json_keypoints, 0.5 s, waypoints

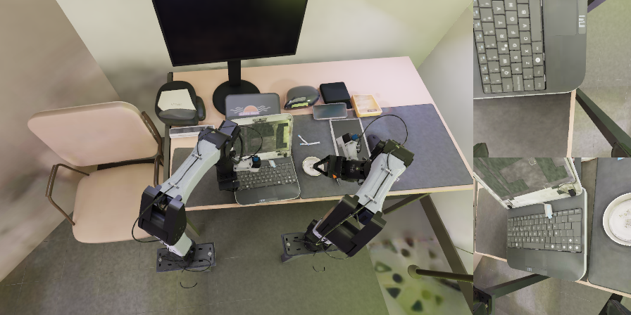R 203 -278 202, 43 57 -70, 3 -79 -62, 92. L 228 32 146, -11 -21 -97, -99 1 11, 92. Camera -113 38 968, 46 -3 -89, -11 -99 -2
{"right": {"points": [151.4, -345.7, 286.1, 201.3, -233.5, 236.3, 204.2, -321.7, 167.0]}, "left": {"points": [241.2, 57.6, 262.6, 172.8, 33.0, 152.0, 284.0, 31.5, 140.1]}}

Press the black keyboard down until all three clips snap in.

{"done": true}
